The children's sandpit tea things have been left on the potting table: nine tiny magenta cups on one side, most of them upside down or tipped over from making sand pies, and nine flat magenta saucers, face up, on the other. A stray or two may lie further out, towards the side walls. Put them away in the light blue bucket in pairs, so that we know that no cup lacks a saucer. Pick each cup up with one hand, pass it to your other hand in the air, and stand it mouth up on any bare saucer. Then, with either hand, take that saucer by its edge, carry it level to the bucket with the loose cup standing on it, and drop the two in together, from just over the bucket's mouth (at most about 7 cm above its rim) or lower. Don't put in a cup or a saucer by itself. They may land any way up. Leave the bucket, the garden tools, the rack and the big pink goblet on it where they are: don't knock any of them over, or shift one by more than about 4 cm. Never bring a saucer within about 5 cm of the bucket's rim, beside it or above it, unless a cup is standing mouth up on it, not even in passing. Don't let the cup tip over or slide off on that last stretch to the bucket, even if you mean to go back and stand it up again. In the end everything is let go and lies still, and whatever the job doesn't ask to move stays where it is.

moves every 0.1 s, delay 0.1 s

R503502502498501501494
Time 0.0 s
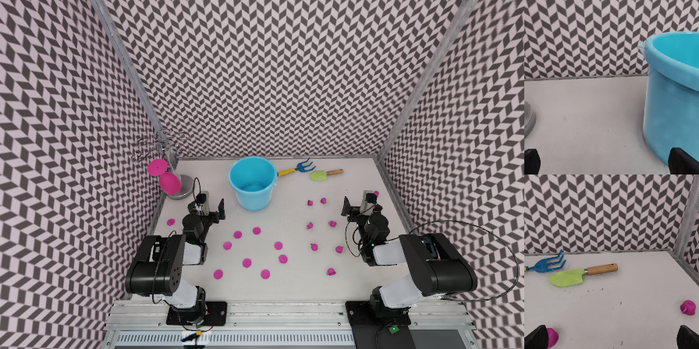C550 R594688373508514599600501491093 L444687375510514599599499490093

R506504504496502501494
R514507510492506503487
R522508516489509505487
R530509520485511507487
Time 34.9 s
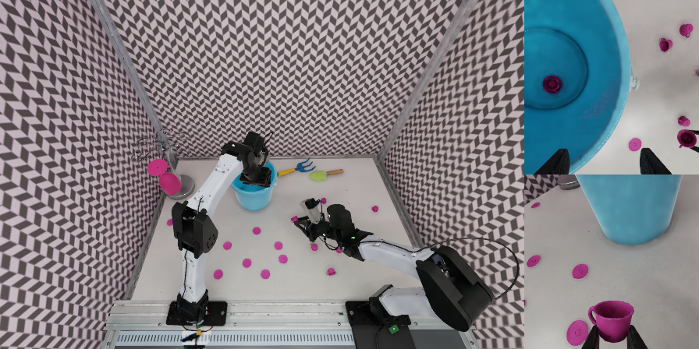C550 R529693350428548550565524572021 L499669376535592518589474463051

L532499469491503483500
L534503469490503482500
L529502473492503484500
L531503475492503483500
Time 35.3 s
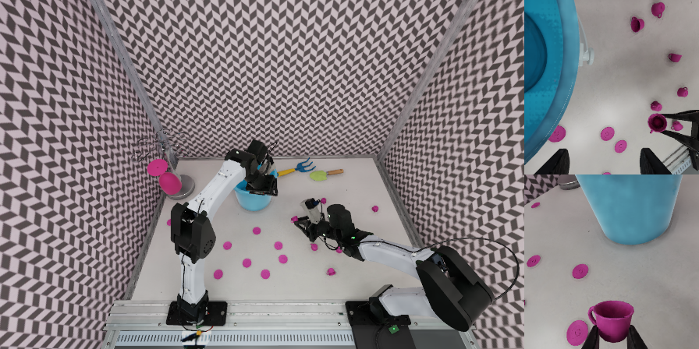C550 R529693350428548550565524572021 L506675368546589505584458465051

L532505476493503482500
L529504477493503483500
L528503479494503484500
L526500483495503484500
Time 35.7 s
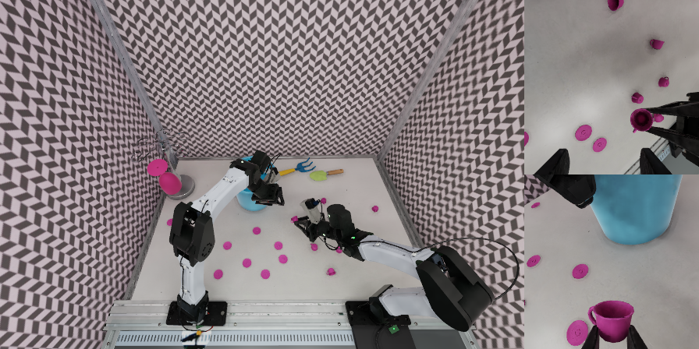C550 R529693350428548550565524572021 L513681362556583495577445468051

L524499484496503486500
L521497485496503487500
L519495486497503489500
L515494488498502491500
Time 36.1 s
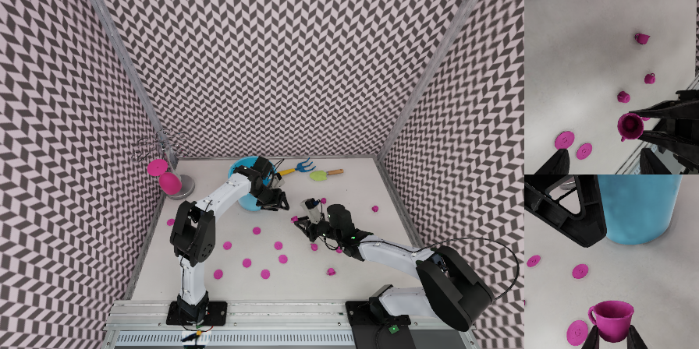C550 R529693350428548550565524572021 L517684359564576490571437469051

L513495488498502492500
L512496488498502493500
L512496488498502493500
L512496487497502493500
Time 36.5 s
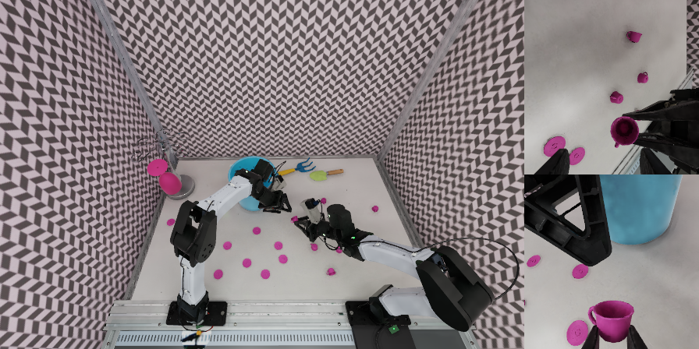C550 R529693350428548550565524572021 L519686358567573488568433470051

L512497487497502493500
L510496488498501495500
L508495490498501496500
L507493491499501496500
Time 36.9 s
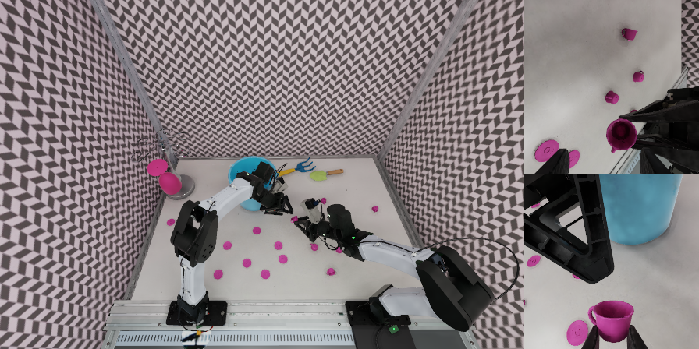C550 R529693350428548550565524572021 L521687356569571487566431471051

L506492492499501497500
L505493492499501497500
L505493492499501497500
L504493492
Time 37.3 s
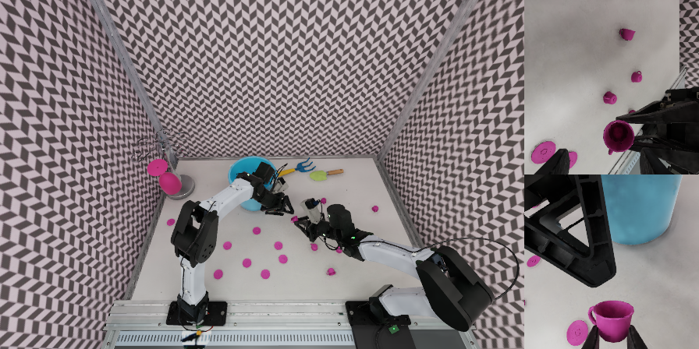C550 R529693350428548550565524572021 L522687356570570486565430472051

L502493495
L501494498
L500497500
hold
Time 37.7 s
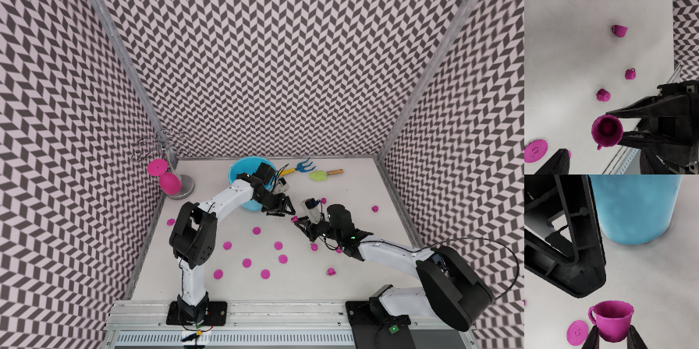C550 R529693350428548550565524572021 L522685354571569486563428471051

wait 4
L504504500
L508507499500500499500
L508507499
L509509499
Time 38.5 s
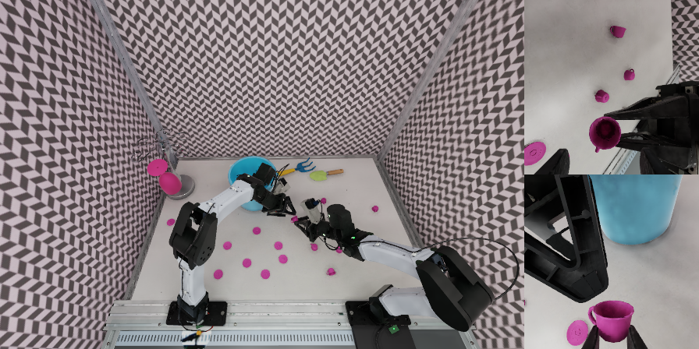C550 R529693350428548550565524572021 L523686354572568486563428471051

L509508501500500499500
L509509501
L507510501
L507512501499500499500
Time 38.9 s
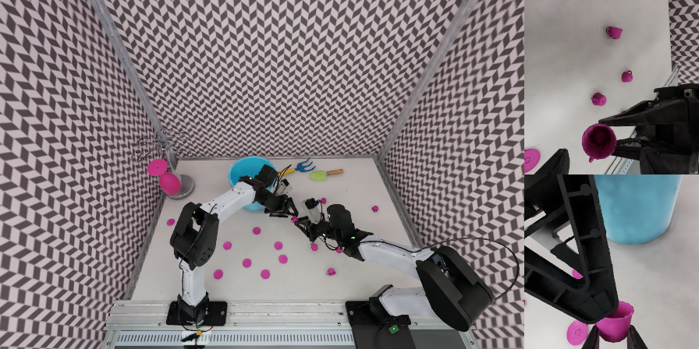C550 R529693350428548549565525572021 L526686353573567486562427470051

L507513500
L507514500
L507513500
L507513501
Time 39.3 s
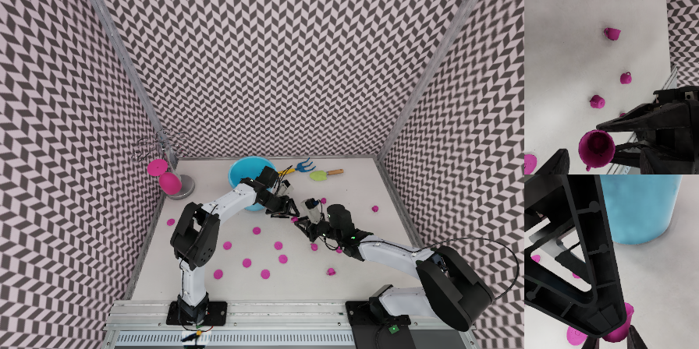C550 R529693350428548549565525572021 L527687353574566487561427469051

L505513501
L503514500
L502514500497500501494
L502514500497500501494
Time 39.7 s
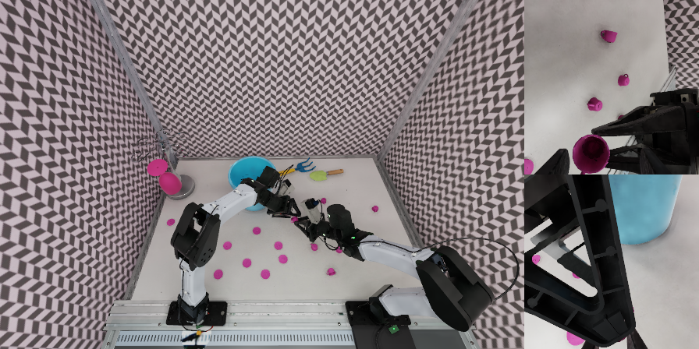C550 R529693350428548549565525572021 L528687353574566487560426469049

L502514501497500501487
L501512500498500501487
L501507500499500501490
hold
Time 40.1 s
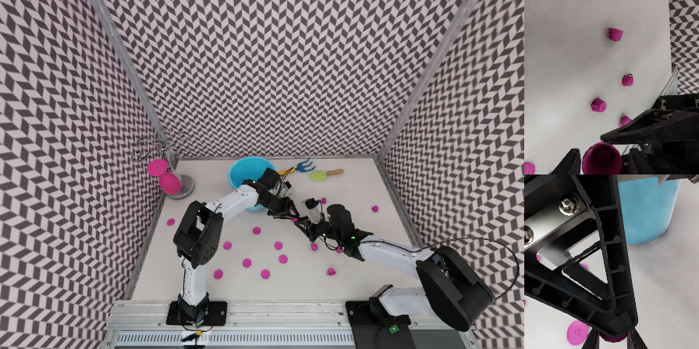C550 R529693350428548549565525572021 L528690353573566486561426471033

hold
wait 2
L500499501500500500494
L500499501500500500494
L500499501500500500489
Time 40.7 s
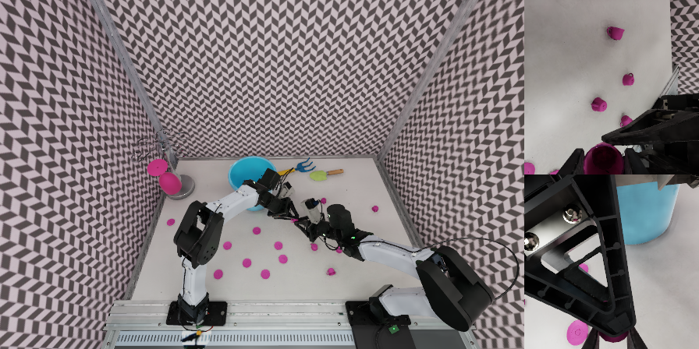C550 R529693350428548549565525572021 L528690353573566486561426471027

L500499501500500500491
L500498501500500500493
L500498501500500500494
L500498501500500500494
L500498501501500500504
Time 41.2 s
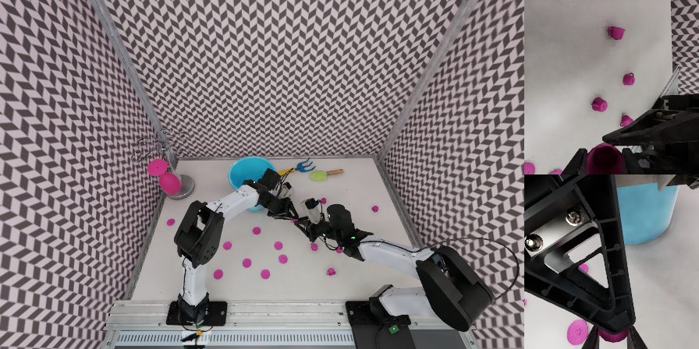C550 R529693350428548549565525571021 L528691353573567485561426471025

hold
hold
L500498501
L500498501
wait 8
R500500500500500500515
R500500500500500500515
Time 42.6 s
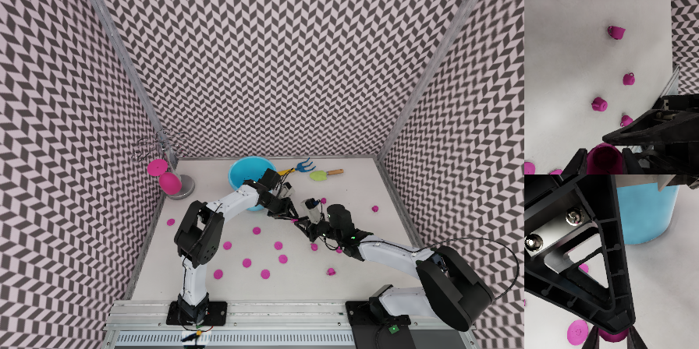C550 R529693350428548549565525571025 L528690353573567485561426471025

R500500500500500500510
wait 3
R502498498 L498501500
R504496497 L497502501
R509494494 L495503502
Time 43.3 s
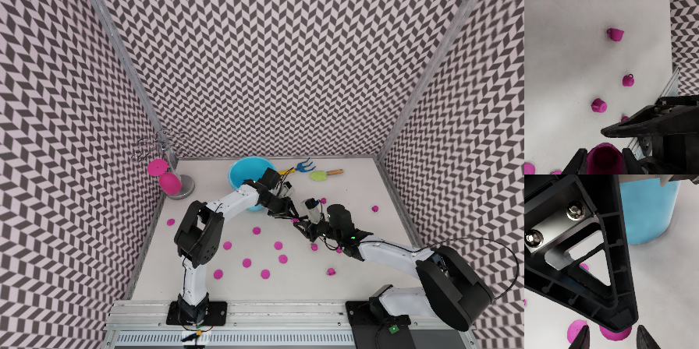C550 R530693350428549549566525571035 L528690354573567486561426471025

R513490491 L493505503
R518489488502499500500 L489505501502500502500
R522493488502498498500 L484506499504500505500
R527506486502494494500 L478509493509499509500
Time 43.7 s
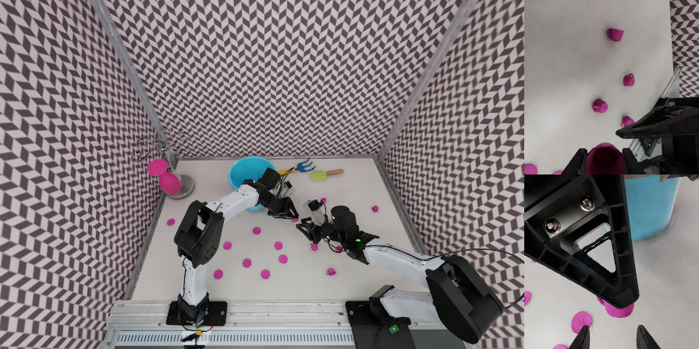C550 R534691347428548549565524572035 L528691354573568487561428468025

R529517483502489490500 L474510488514498513500
R530525480502486488500 L470512487517498515500
R529527478503483487500 L469514491520498516500
R529526476503482487510 L465519494520498516500
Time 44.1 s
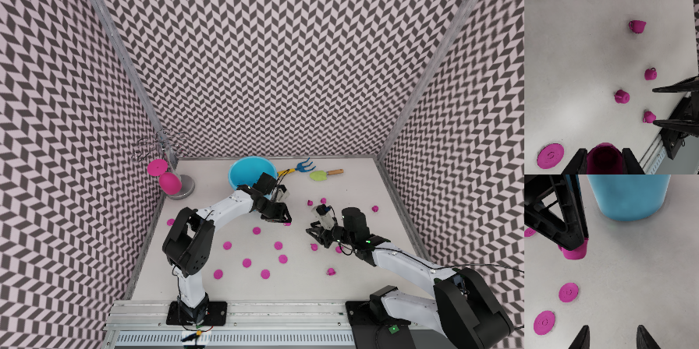C550 R544697343429556544561516577035 L519692350564577499570441460025

R530524475504481488510 L459524498520497517500
R520516479503485492505 L469519502515497513500
R516516478503485492500 L468517505515497512500
R514517477503485491500 L464517506516497512500
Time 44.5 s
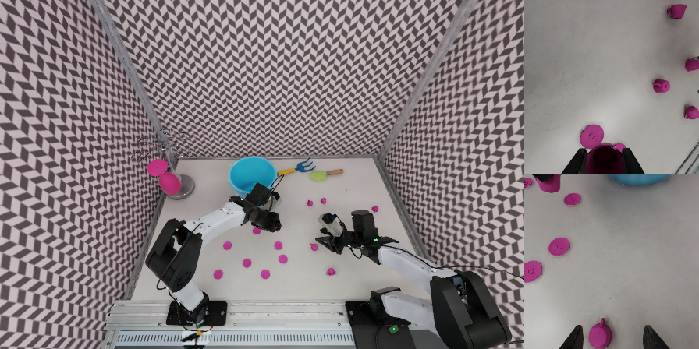C550 R552704339431562536552507585044 L509697348553584513578458453025

R513515481502488493500 L466516503513498511500
R507515482500490494500 L464516502515498513500
R501512484500491495500 L464515506516497513500
R500510487499493497500 L467515504513497511500
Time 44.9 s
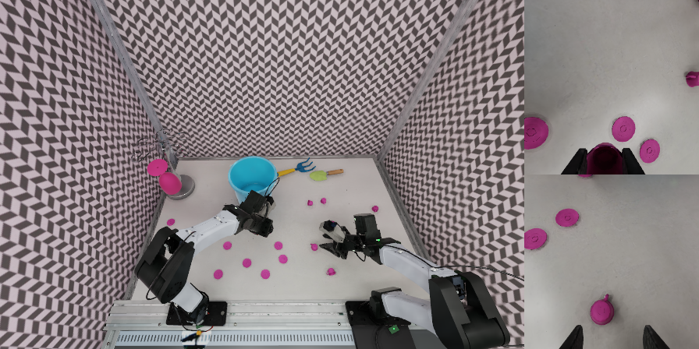C550 R555708335432566532543501590044 L500702346544587525582474448025

R501507491498496498500 L470512505512497510500
R500504493498498499500 L473510506512497509500
R500503494 L474511504511497509500
R500502494 L477510503510497508500
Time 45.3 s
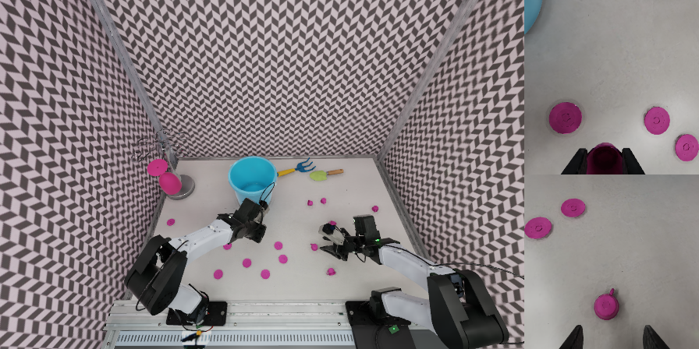C550 R555709334433567531541500591044 L493705346536587535584487447025

R500502495 L481508504508497507500
R500501496 L483507504506498505500
R500500497 L485506504505498505500
R500499498 L484507503505498504500
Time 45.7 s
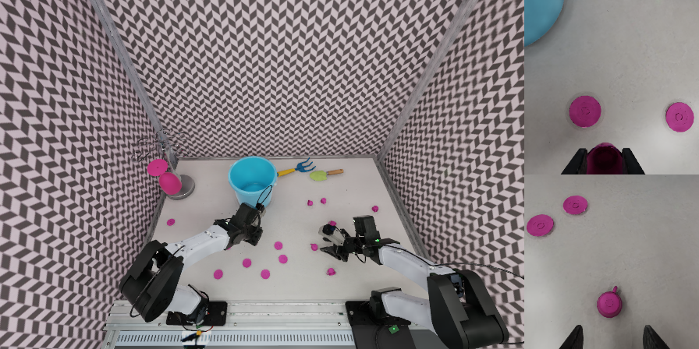C550 R555710333433568529541501591044 L489706346532586541585494447025

L484508502504498504500
L483508501504497504500
R499498500 L487506502503498503500
L490505502502498503500
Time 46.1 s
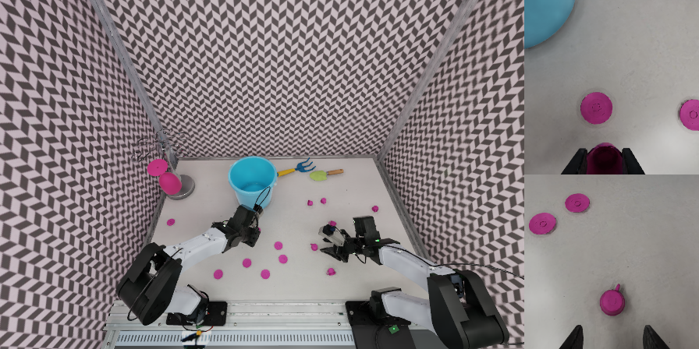C550 R555710333433568529541501591044 L486707346529585544585498447025

L492504502501498502500
L493504501
L493505500
L493505500
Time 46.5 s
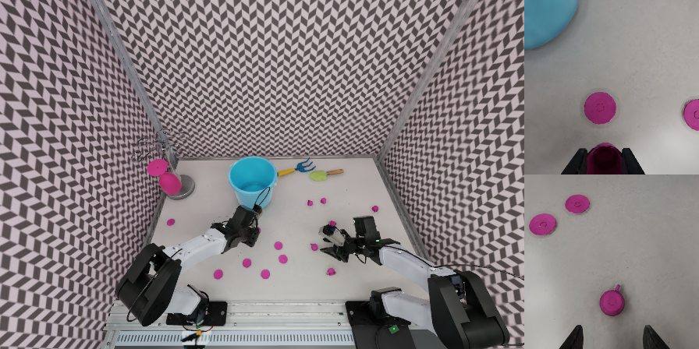C550 R555710333433568529541501591044 L486707347529585545585499447025

L494505500
L496503500
L498501500
hold
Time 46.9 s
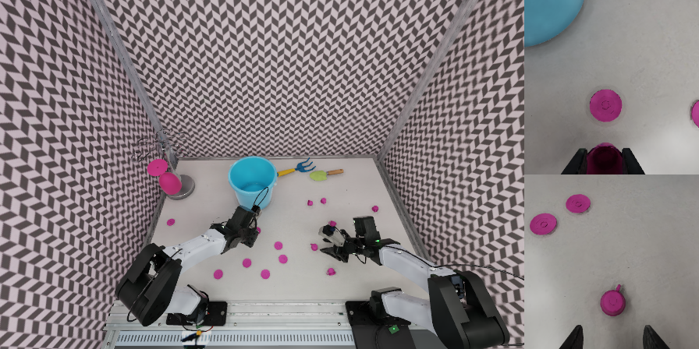C550 R555710332433568529540501591044 L485708347527585545586500449025

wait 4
R497503503499500497500 L505503509
R493507504498500494500 L511506517
R491511506496500491500 L514509523
R493514512496502488500 L517507525
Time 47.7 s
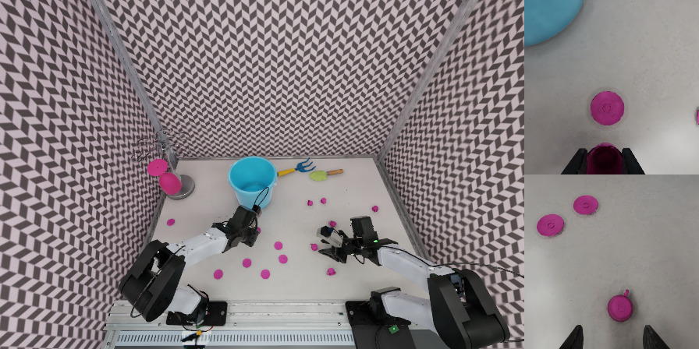C550 R553711331433569525537502593044 L485710348526586544586500449025

R495514517497504487500 L514504522
R496515517497505486500 L512503517
R498514516498505487500 L509504512502499499500
R499513515499505489500 L507504509
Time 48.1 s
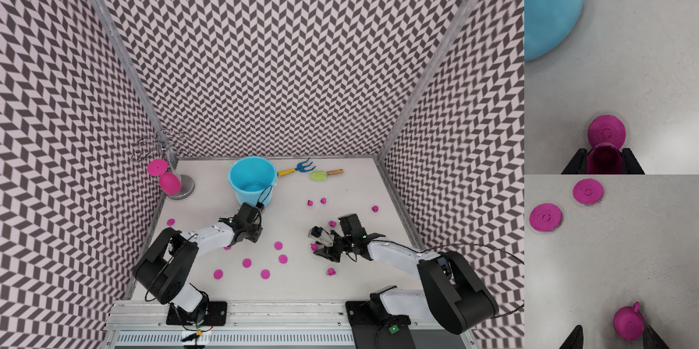C550 R548716332441578519535504593044 L488713353526586545586500449025

R501510514501505492500 L506503508
R502507513501504495500 L506502506
R504507510500504495500 L505504504
R505507508500504495500 L505505503
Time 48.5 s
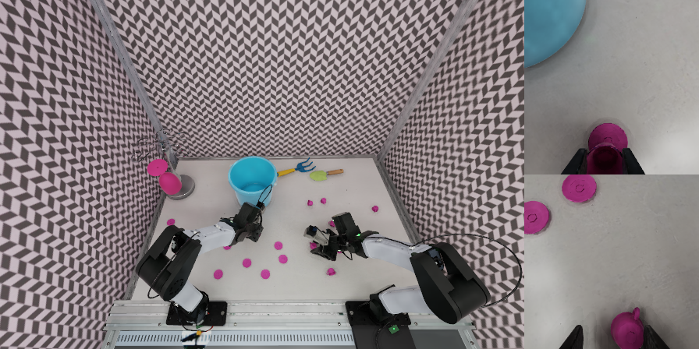C550 R547717334443579520536502593044 L489714355526585546586501449025

R506507506499504495494 L504507502
R506507506499504495494 L504509501
R506507505499503495489 L503509500
R506507504499503495492 L503510500
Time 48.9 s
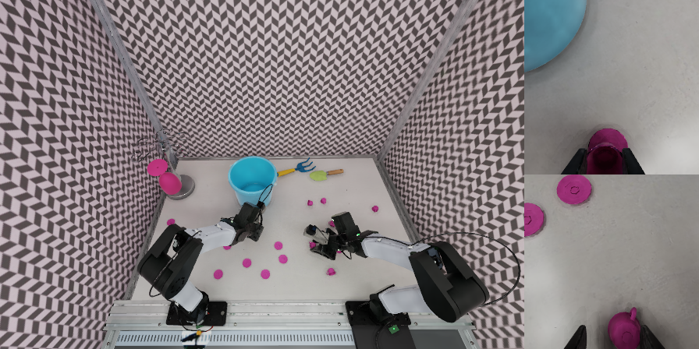C550 R547717335444580522537501593036 L489714356527584547586501449025

R505505503499502496491 L502510499
R503500503500502498495 L502510498
R501498503500501500487 L501509497
R500498502500500500487 L501508497
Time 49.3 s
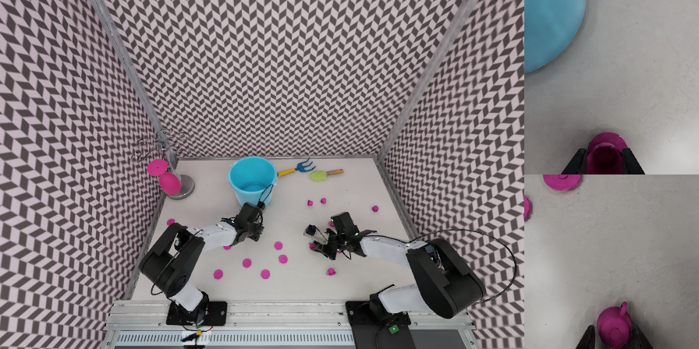C550 R549719335447582522540501592023 L490715356527584547586501449025

R500499501500500500491 L501508497
R500499500500500500492 L501508497
R500500500500500500494 L501507498
R500500500500500501504 L501504498
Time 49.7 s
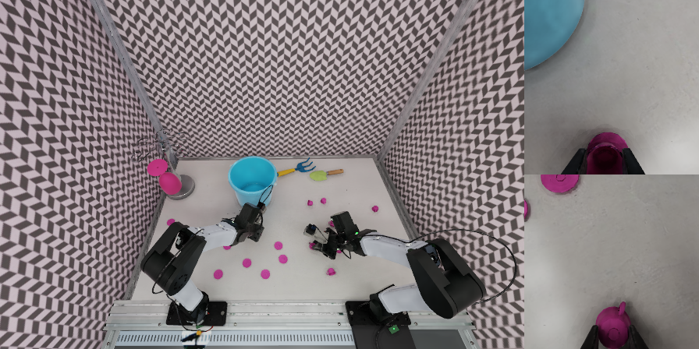C550 R549719336447582522540501592022 L489717356526585546586501449025

R498493503
R497487506
R495481508 L500500500500500499526
R495477509 L500500500500500500526
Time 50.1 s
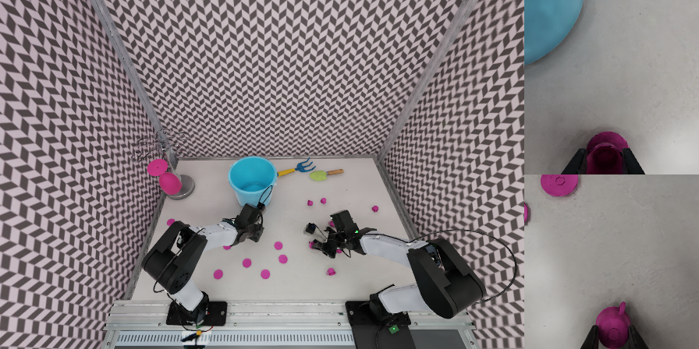C550 R548717337447582522540501592022 L489717355526585546587501450029

R497481505 L500500500500500500517
R498484503
R500490500 L500502500
R500493499 L500505500
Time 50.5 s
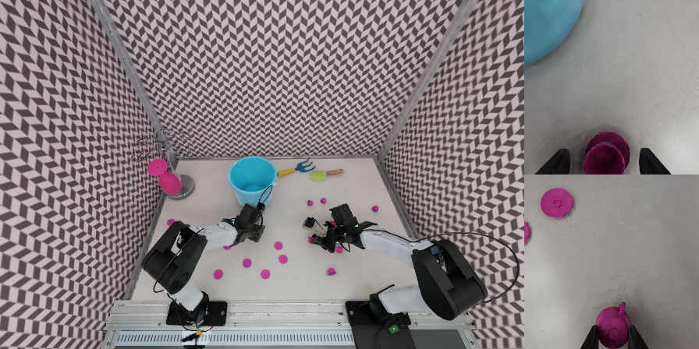C550 R547712340447582522540501592022 L489717355526585546587501450051

R499494499 L500508499
R499494500 L499510499
R498493501 L499509499
R498494501 L500507501
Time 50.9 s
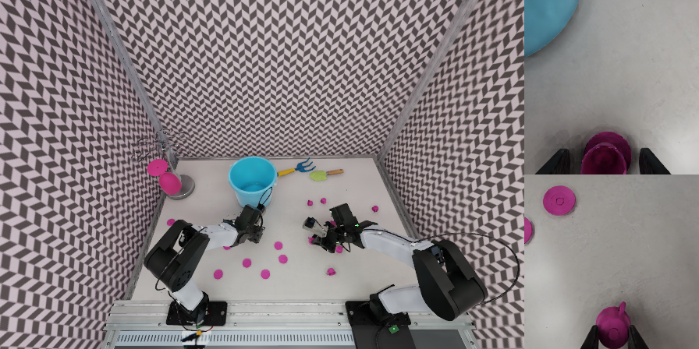C550 R547712339448582521540502592022 L489720355526585546587501450051

R498495501 L501505501
R499498501 L501503502
L499503500
L499503499
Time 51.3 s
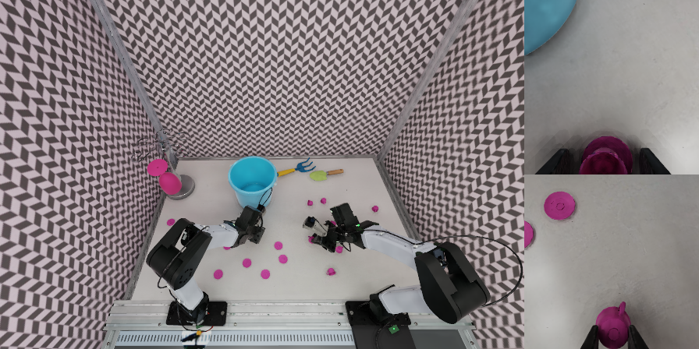C550 R547711339447582522540501592022 L489720356526584547587501450051

L499503499499500500494
L499503498499500500494
L499503498499500500492
L499503498
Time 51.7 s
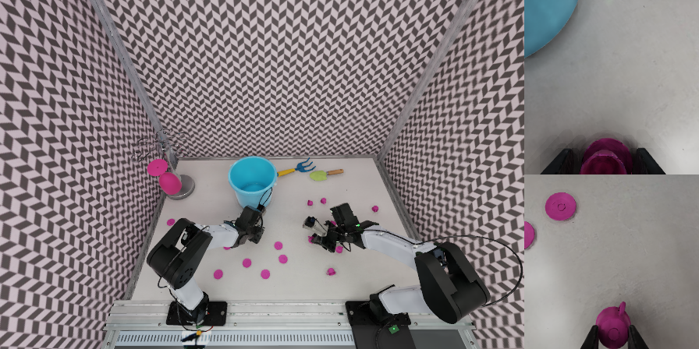C550 R547711339447582522539501592022 L489720356527584547587501450043

L499503497
L499503497
L499503497
L499503497
L499503497498501501494
L499503497498501501494
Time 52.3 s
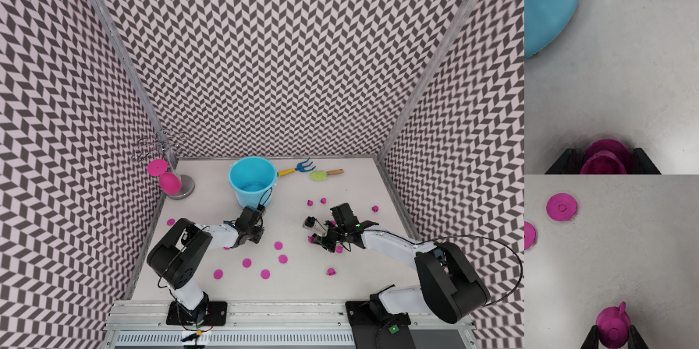C550 R547711339446582522539501592022 L489720356527584548587501450039

L498503497498500501489
L499503497498501501492
L499503497498501501494
L499503497498501501494
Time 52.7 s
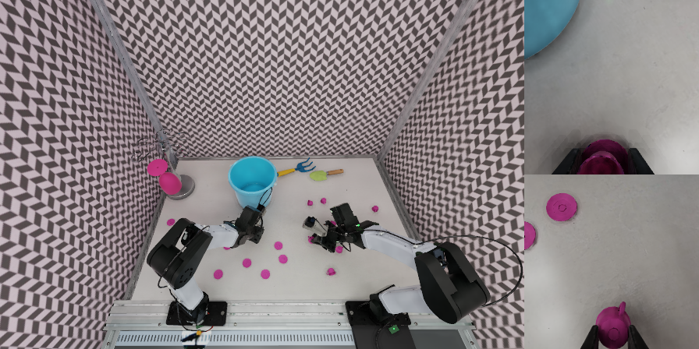C550 R547711339446582522539501592022 L489720356527584548587501450034

L499502498498501501494
L500495498499500501504
L500490498
L500489498
L499485500
L499482501
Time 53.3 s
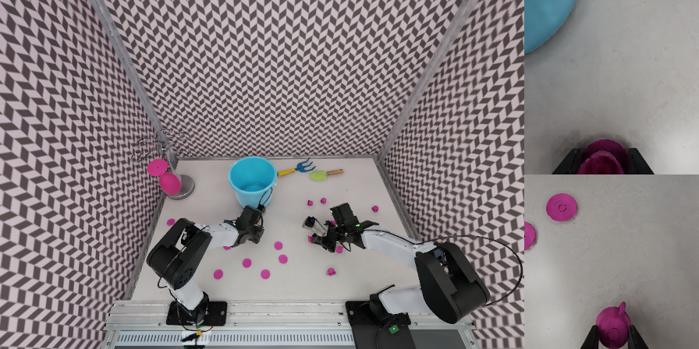C550 R547711339446582522539501592022 L489720355525586545587501450034

L501480504
L502477506504500498500
L504477509505500497500
L505474511506500497500
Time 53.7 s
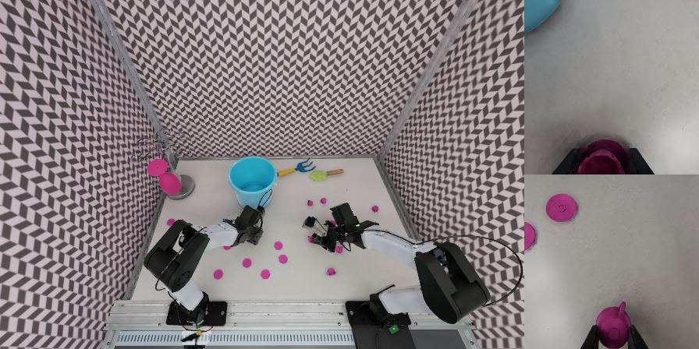C550 R547711339446581522539501592022 L487720352523588541586500450034

L507471513507500496500
L508472515508500496500
L509472516509500495500
L510473518510499495500
